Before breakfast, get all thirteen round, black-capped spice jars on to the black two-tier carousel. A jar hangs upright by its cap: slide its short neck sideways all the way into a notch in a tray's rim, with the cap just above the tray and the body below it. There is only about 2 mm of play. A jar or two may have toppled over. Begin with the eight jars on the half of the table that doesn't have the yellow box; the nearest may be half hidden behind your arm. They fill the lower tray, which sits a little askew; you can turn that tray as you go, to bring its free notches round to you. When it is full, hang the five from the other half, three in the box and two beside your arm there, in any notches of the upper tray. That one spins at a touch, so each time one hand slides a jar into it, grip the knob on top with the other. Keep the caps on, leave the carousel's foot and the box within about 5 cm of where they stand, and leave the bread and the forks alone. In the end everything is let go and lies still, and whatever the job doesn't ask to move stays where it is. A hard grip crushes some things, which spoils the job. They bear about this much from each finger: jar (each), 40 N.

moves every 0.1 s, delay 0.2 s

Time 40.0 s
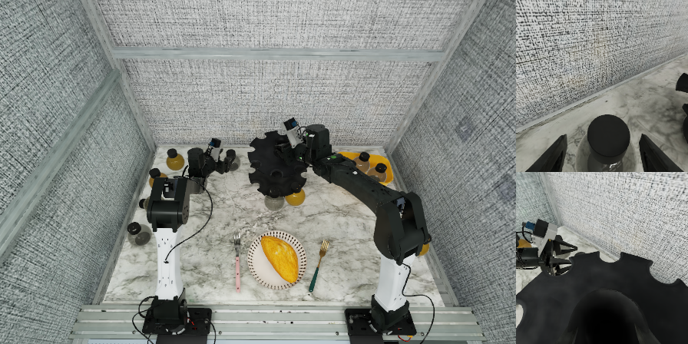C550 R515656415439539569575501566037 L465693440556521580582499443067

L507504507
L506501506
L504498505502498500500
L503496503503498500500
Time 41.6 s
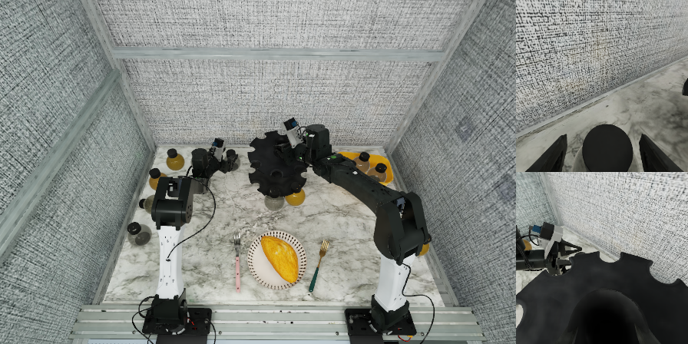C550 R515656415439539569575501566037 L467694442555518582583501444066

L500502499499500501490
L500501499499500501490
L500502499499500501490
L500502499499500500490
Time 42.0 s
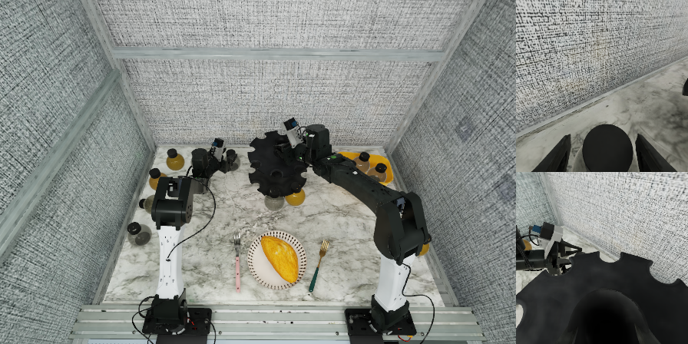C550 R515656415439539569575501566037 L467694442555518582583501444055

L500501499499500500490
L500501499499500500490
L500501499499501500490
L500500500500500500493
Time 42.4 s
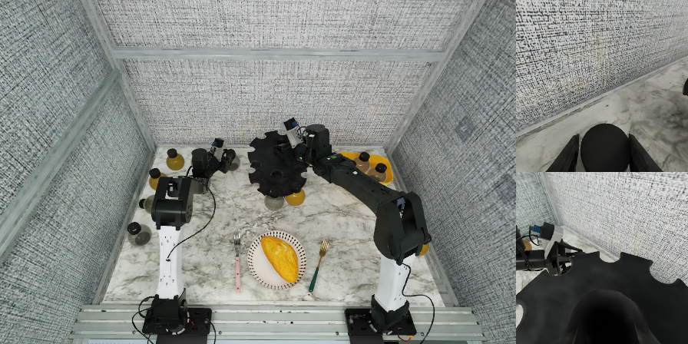C550 R515656415439539569575501566037 L467695442555519582583500444041

L500500500500500500494
L499500500500500500495
L500500500500500500495
L500493496500501500505
L500486493
L504485479499504500500
L507484465499506499500
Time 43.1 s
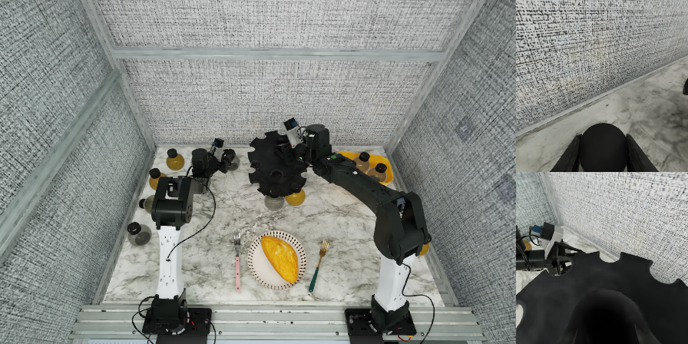C550 R515656415439539569575501566037 L467695442555519582583500444040

L508483463500506499500
L510481461502508499500
L511479459504510498500
L513478454504511498500
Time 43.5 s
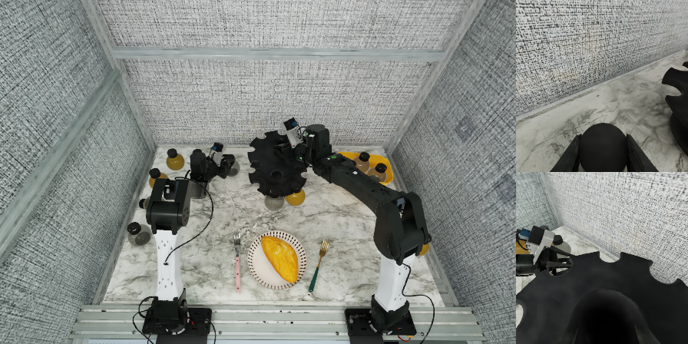C550 R515656415439539569575501566037 L468695430558523579581497442040

L511477466505510498500
L510475466506510498500
L510473463507511498500
L511471455507512498500
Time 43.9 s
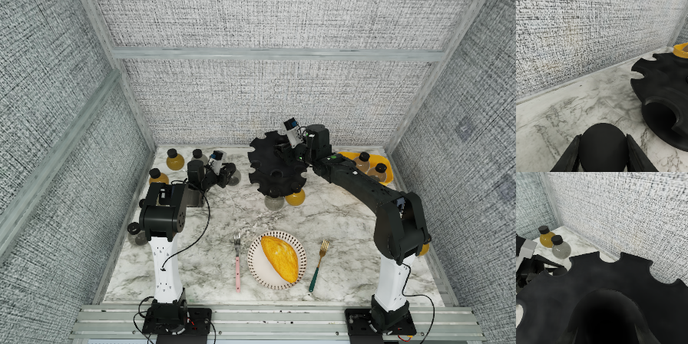C550 R515656415439539569575501566037 L470694420563524574577494437040

L509471466508510498500
L512472468509510498500
L513475465510510498500
L516478457508511498500
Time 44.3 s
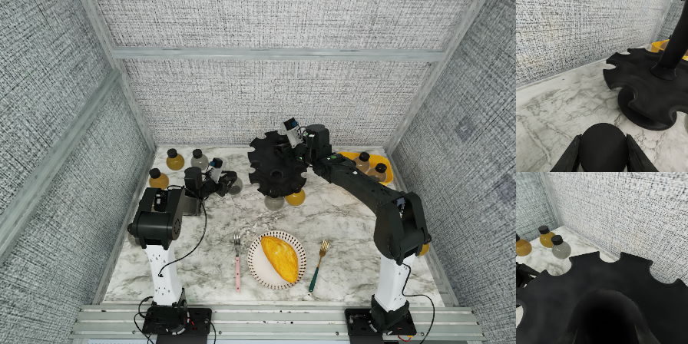C550 R515656415439539569575501566037 L472693407569524568572491431040

L514476467509509498500
L521476473510509498500
L525479477510509498500
L527484475509508498500
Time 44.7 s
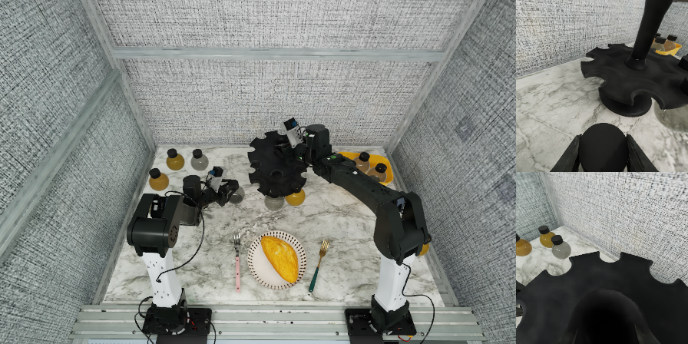C550 R515656415439539569575501566037 L475693397573523565568490427040

L524484478508507498500
L516481485509505497500
L512479496508503497500
L511479503508502498500
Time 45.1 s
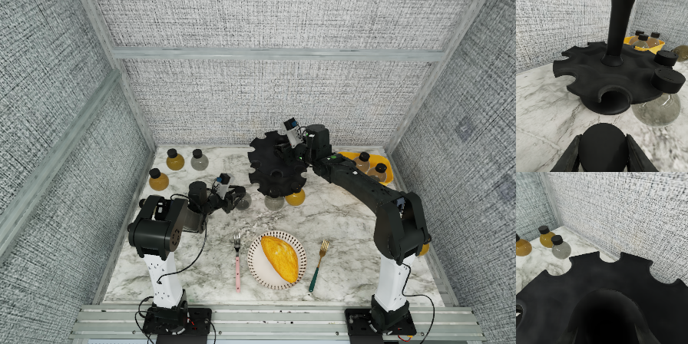C550 R515656415439539569575501566037 L483694390577522559562491422040

L511480506507501498500
L511480509507501498500
L509481511506500498500
L508484511506500498500
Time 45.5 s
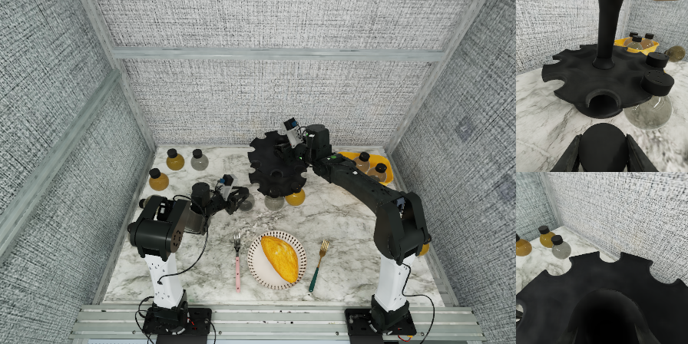C550 R515656415439539569575501566037 L486692390579520558561492421040

L509487510504500498500
L507490508504500498500
L505491507503500499500
L503491506503499499500
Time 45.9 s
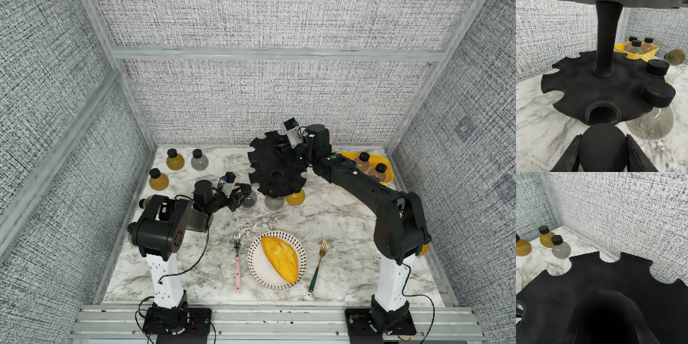C550 R515656415439539569575501566037 L488691392579519559561493421040

L502491505503499499500
L502491505503500499500
L502491504503500498500
L502492504503500498500
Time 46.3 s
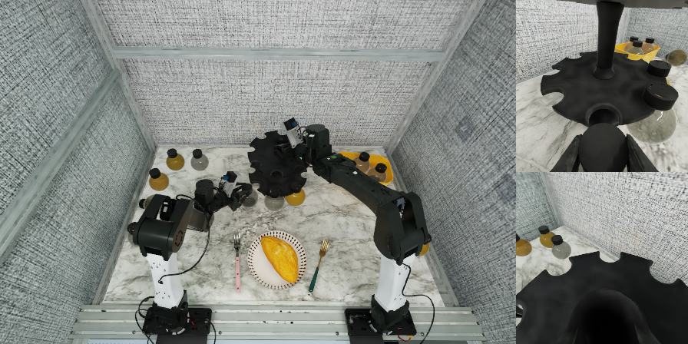C550 R515656415439539569575501566037 L488691392578519559561493421040

L501494502
L501496501
L501497501
L501498501
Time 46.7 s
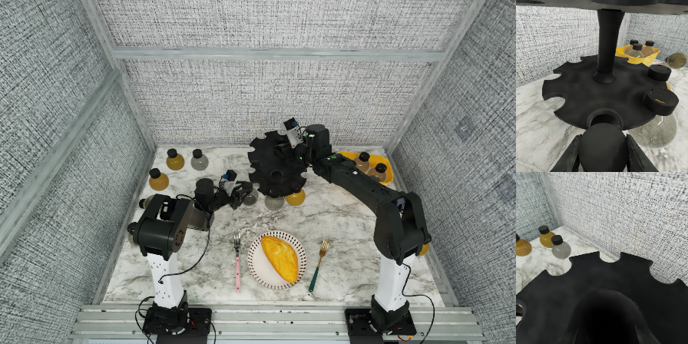C550 R515656415439539569575501566037 L488689393578517560561494421040

hold
hold
hold
hold
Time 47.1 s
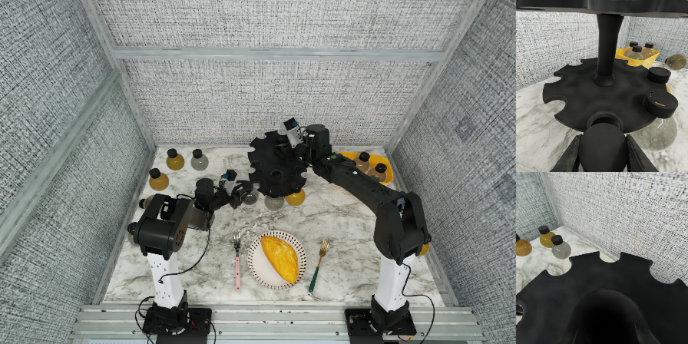C550 R515656415439539569575501566037 L488689393579516560561494421040

L504500502
L508500503500502500500
L511500506
L511501507
L509503506
L510502506
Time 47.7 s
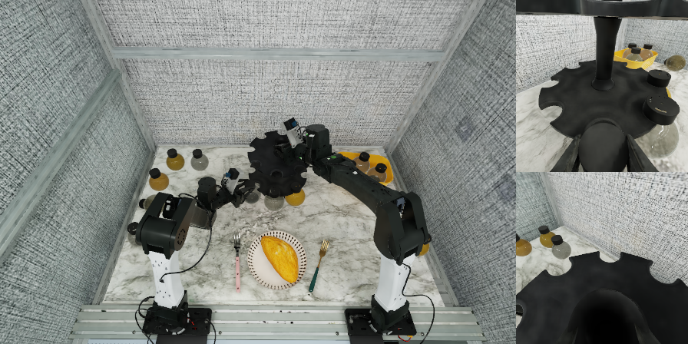C550 R515656415439539569575501566037 L491689395580516559560495420040

L509501506
L509500507
L507499503499496500500
L506499499499492500500
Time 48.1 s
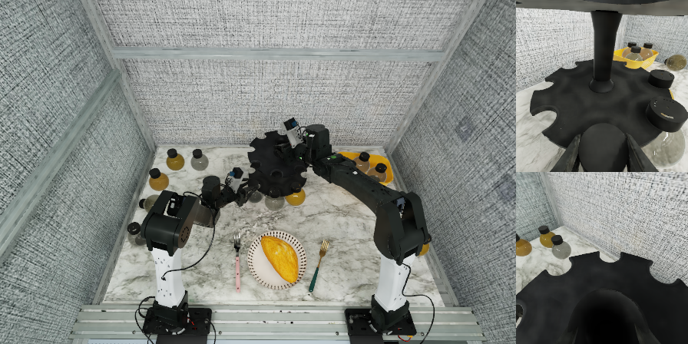C550 R515656415439539569575501566037 L495690397580516558559495420040

L507498493499487501500
L508497488499482500500
L509495485498478500500
L509495485498476500500
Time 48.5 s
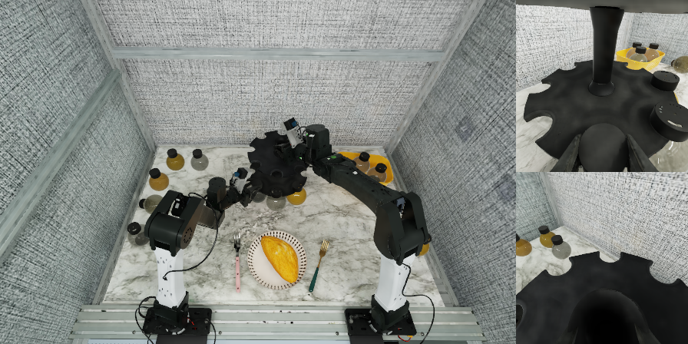C550 R515656415439539569575501566037 L498690396574517565566495425040

L508496489498474500500
L506496492498473500500
L503496495498471500500
L500496497498470500500
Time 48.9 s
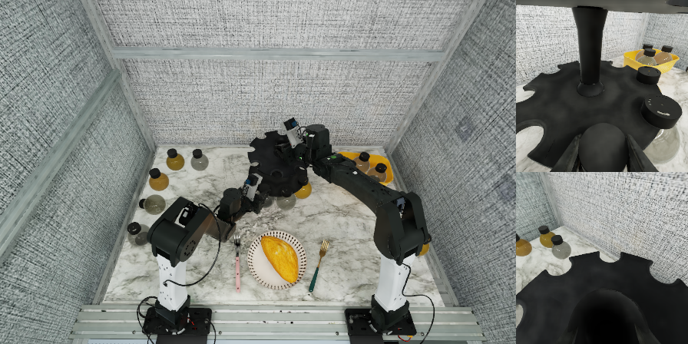C550 R515656415439539569575501566037 L506689390562518577579494438040

L493497501498476501500
L492497503497477501500
L493497504497478501500
L495497503498479501500
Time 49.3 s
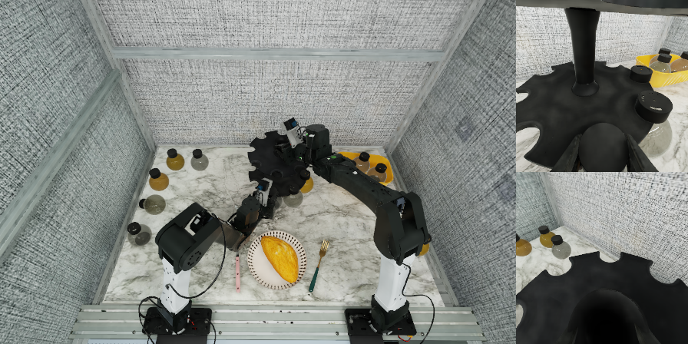C550 R515656415439539569575501566037 L511689388543519589590494458040

L496498501498485501500
L496498502499487501500
L496500503499487501500
L498499503499486501500
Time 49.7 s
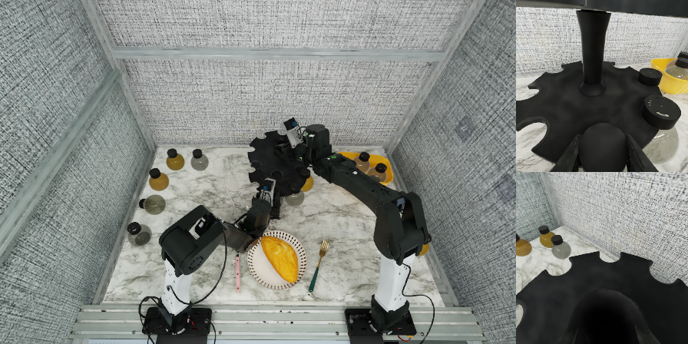C550 R515656415439539569575501566037 L512688387531520593595494470040

L501499502499486501500
L499499502499487501500
L496499502500490500500
L492499503500492500500
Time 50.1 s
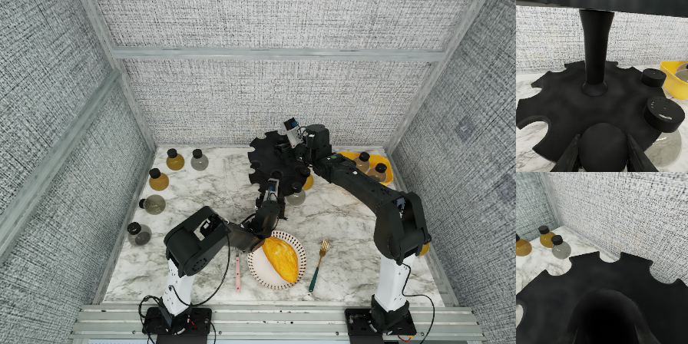C550 R515656415439539569575501566037 L515688387522521595598494479040

L491499503500494501500
L492499503500495501500
L494499503500496501500
L495499502
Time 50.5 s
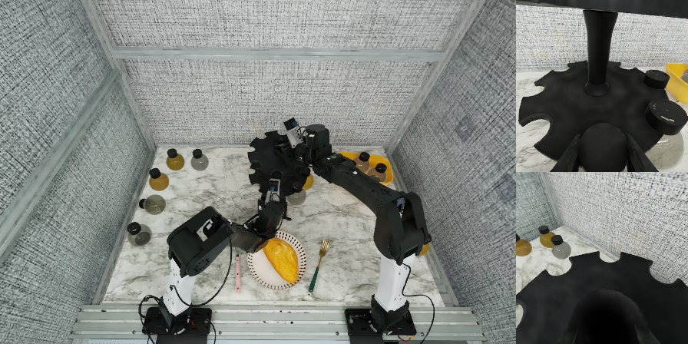C550 R515656415439539569575501566037 L514688387518521596598494483040

L497499501
L498498501
hold
hold
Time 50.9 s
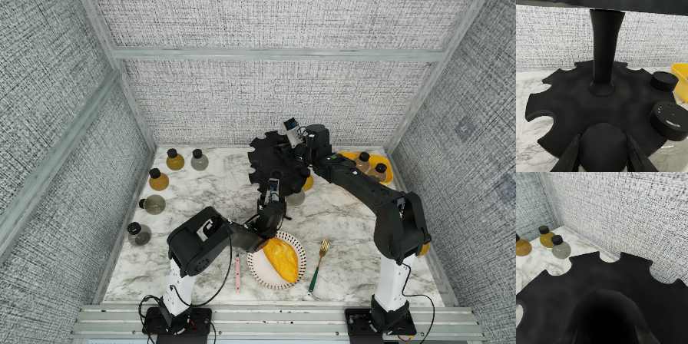C550 R515656415439539569575501566037 L513688388516521596599495485040

hold
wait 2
L501499500500501500529
L501499500500501500529
L498497493500501500518
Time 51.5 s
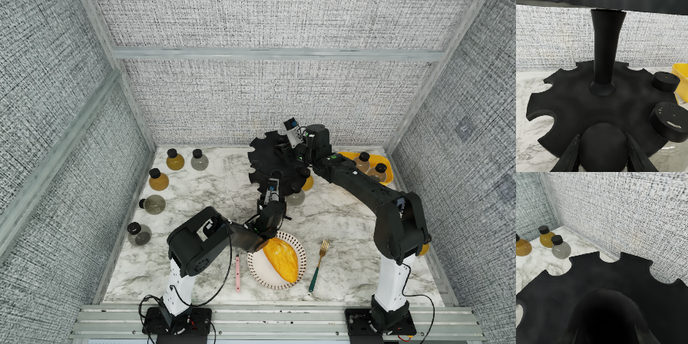C550 R515656415439539569575501566037 L513688388516521596599495485050

L496496485
L483486483500502501500
L473477483
L464476494500503501500
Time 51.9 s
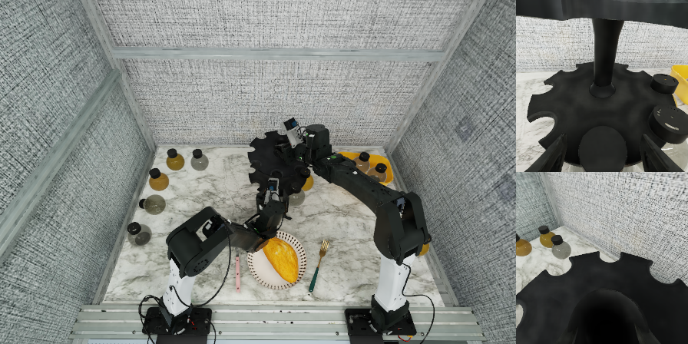C550 R515656415439539569575501566037 L512687386516520597599494485068

L461483505499504502500
L458496513497505505500
L473509507495506507500
L478513506495508507500
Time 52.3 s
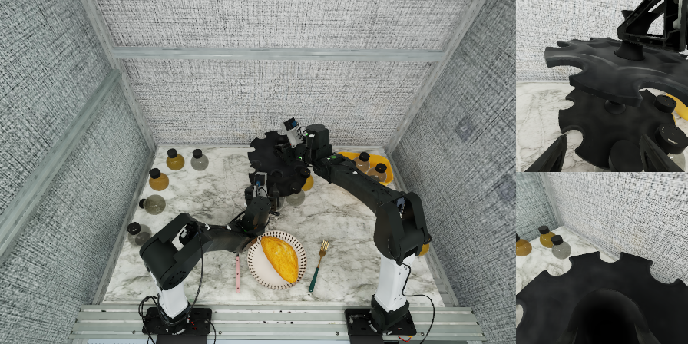C550 R515656415439539569575501566037 L499675388515515598599490487068

L477514507496509507500
L469514511497509506500
L473511508497507505500
L477508508499508504500
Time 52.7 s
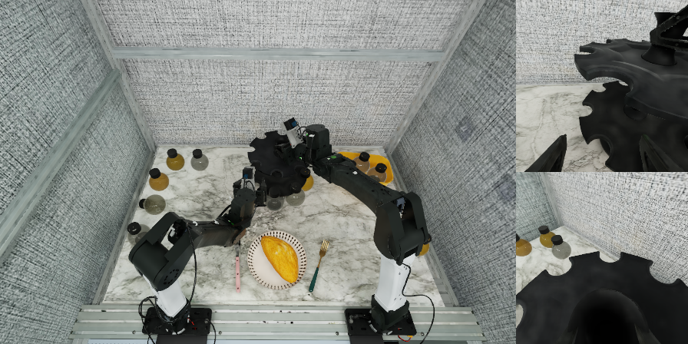C550 R515656415439539569575501566037 L489677393516518597599493485068

L479506509500510503500
L473507512500510503500
L477508509500508503500
L479511508499509503500
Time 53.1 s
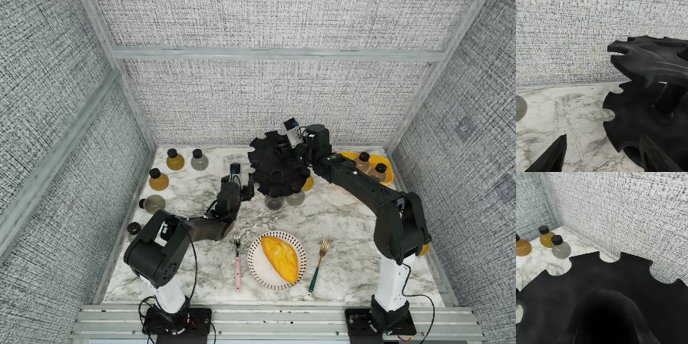C550 R515656415439539569575501566037 L477677400517518597598495483068

L481514510499510504500
L476516514498511504500
L479516512498508504500
L482510513499509503500
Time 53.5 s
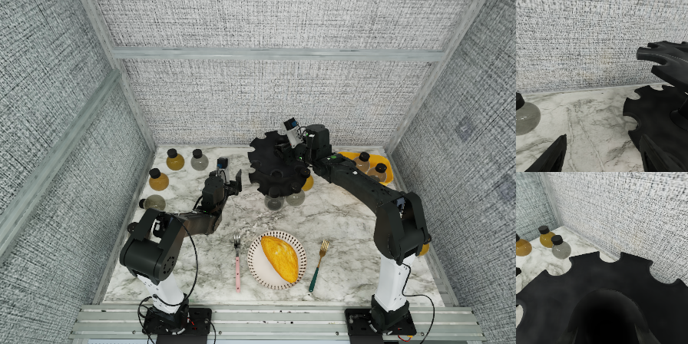C550 R515656415439539569575501566037 L466679405520519596598496481068

L483507515500510502500
L477507520500511502500
L480509515500508502500
L481509513499509503500
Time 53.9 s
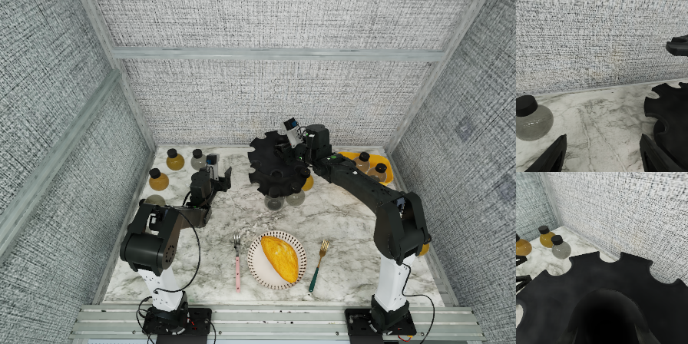C550 R515656415439539569575501566037 L457679411522518596597497478068

L482509513499510503500
L477509518499510503500
L479513513498508502500
L480517512496508502500
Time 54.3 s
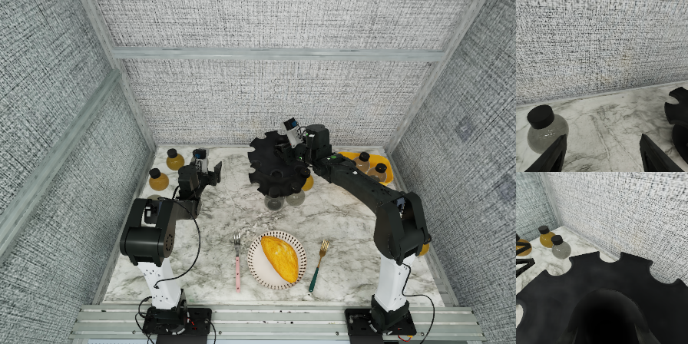C550 R515656415439539569575501566037 L447677418525515596597499475068

L481518512496509502500
L476517517496509502500
L480517512496507502500
L482520511495507501500
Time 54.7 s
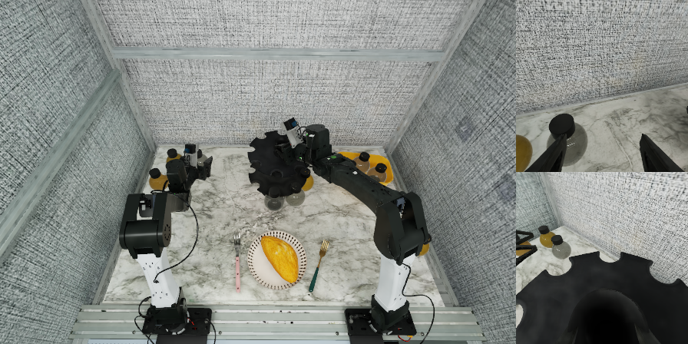C550 R515656415439539569575501566037 L440678423528515595596500472068

L487521511495508501500
L487521513496508501500
L486521511495507501500
L491521505495506501500
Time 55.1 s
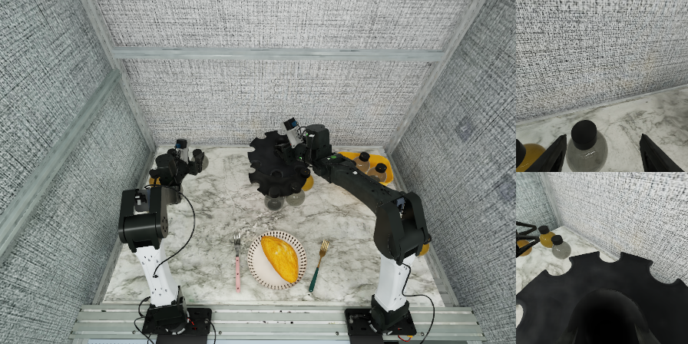C550 R515656415439539569575501566037 L431679430530515594595501470068

L497520505495506500500
L502521505496506500500
L502522506496505500500
L501523505495504500500
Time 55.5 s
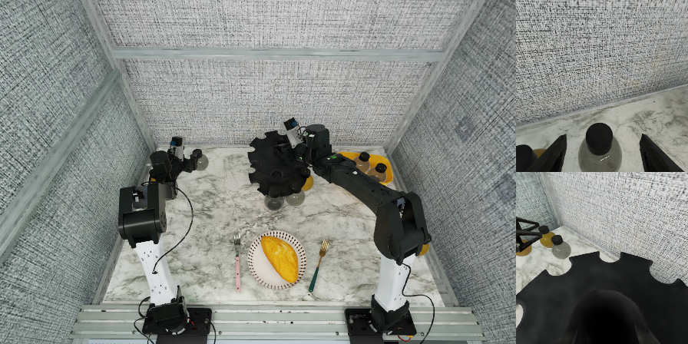C550 R515656415439539569575501566037 L429680433532515594595501468068

L500522504496504500500
L500520504496504500500
L499520504496504500500
L500519502496504500500
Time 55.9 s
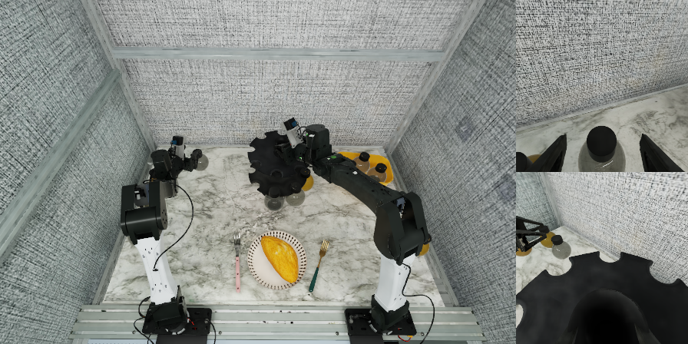C550 R515656415439539569575501566037 L428682435532516593594501467068

L500518499496503500500
L501518497496503500500
L502518497496503500500
L502517497496503500500
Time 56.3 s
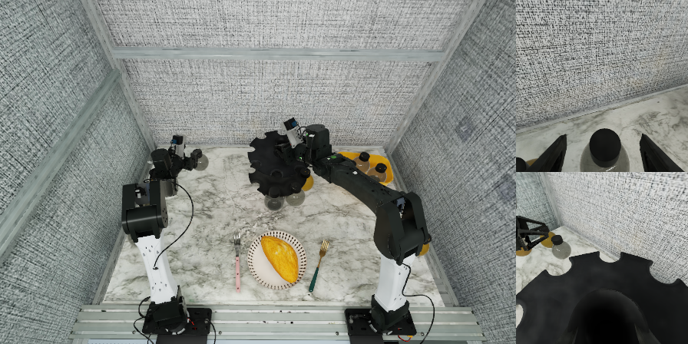C550 R515656415439539569575501566037 L428682436532516593594501467068

L502518497496503500500
L501516497496503500500
L500511497497502500500
L500505498
hold
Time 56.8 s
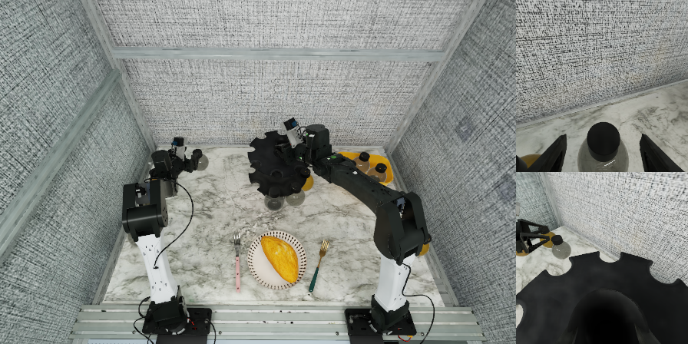C550 R515656415439539569575501566037 L428686436535519592594500465068

hold
hold
L502505504
L503511509
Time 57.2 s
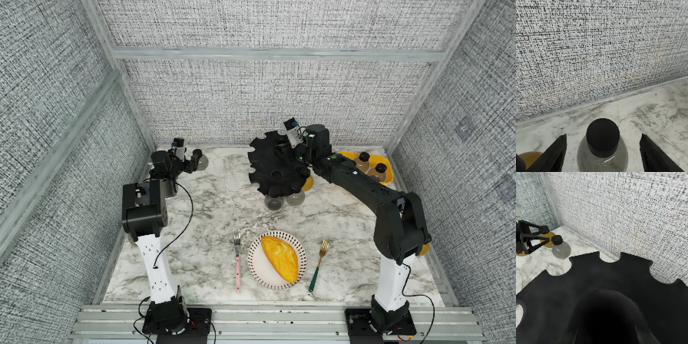C550 R515656415439539569575501566037 L428687436535519592593500464068

L504514513
L505513514
L504506512
L505498510503499501500
L505495510504499501500
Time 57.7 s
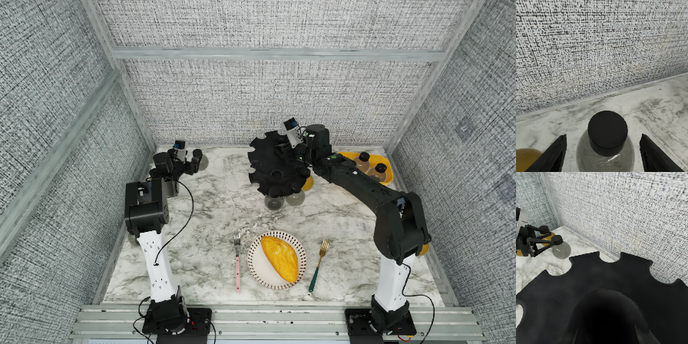C550 R515656415439539569575501566037 L428694438535522591593498464068

L505496510504499501500
L505499511503499501500
L505501510503499501500
L505501510503498501500
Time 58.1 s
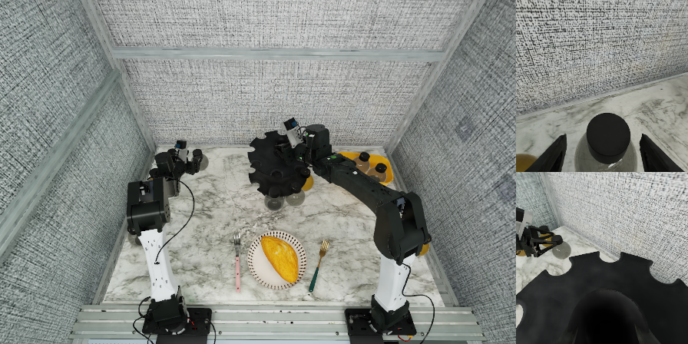C550 R515656415439539569575501566037 L428695440536521591593499463068

L504498508503498501500
L503495507503498501500
L503492506504498501500
L502491506504498501500
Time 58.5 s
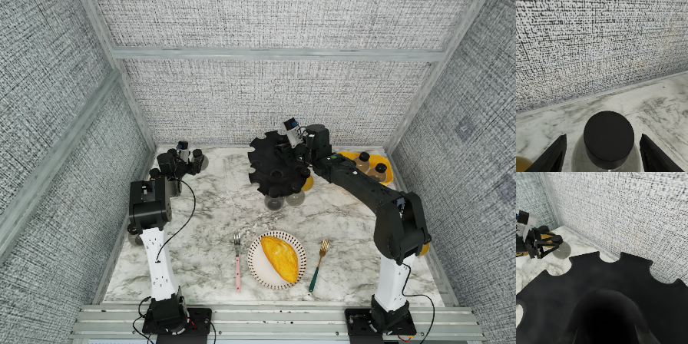C550 R515656415439539569575501566037 L429697441536522591593498464068

L502492505504499501500
L503493505503499500500
L503494504
L502496503
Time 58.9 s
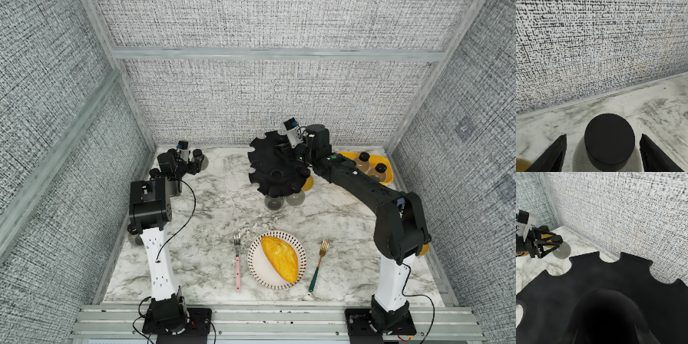C550 R515656415439539569575501566037 L429696442535521591593500464068

L500499502
hold
hold
hold
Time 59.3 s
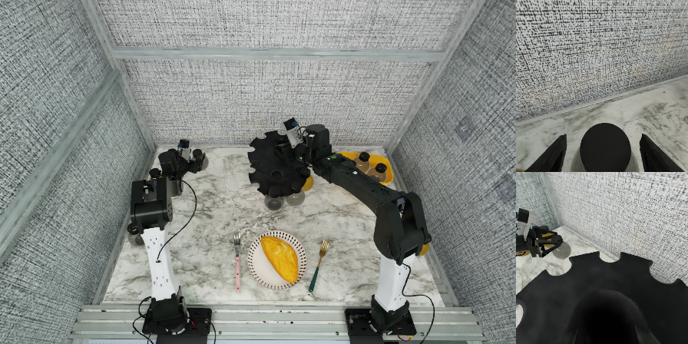C550 R515656415439539569575501566037 L430695442535519592593501464068

hold
hold
L499500499500500500495
L499500499500500500495
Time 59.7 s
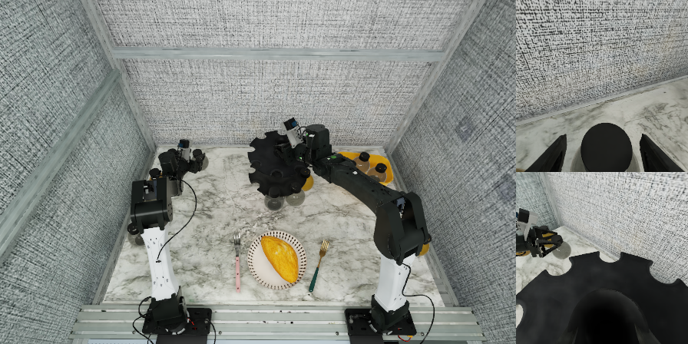C550 R515656415439539569575501566037 L430695442535519592593500464067

L499500499500500500490
L500500500500500500490
L500500500500500500490
L500500500500500500490
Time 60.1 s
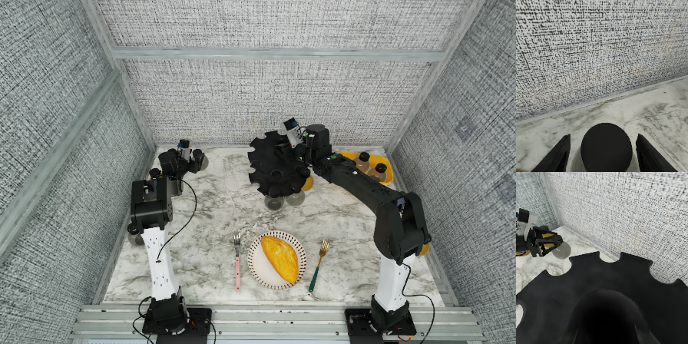C550 R515656415439539569575501566037 L430695442535519592593500464056

L500500500500500500490
L500500500500500500490
L500500500500500500490
L500500500500500500492
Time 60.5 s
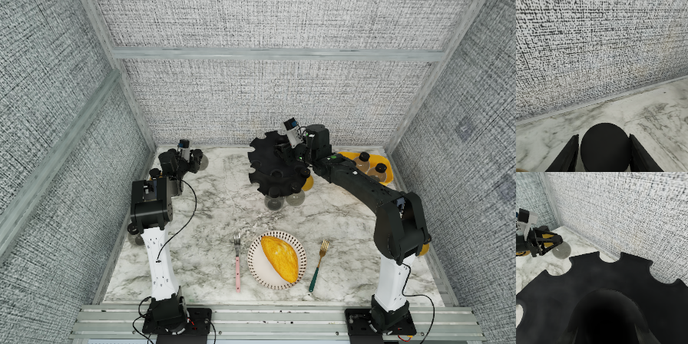C550 R515656415439539569575501566037 L430695442535519592593500464042

L500500500500500500494
L500500500500500500495
L500500500500500500495
L502493498500500500505
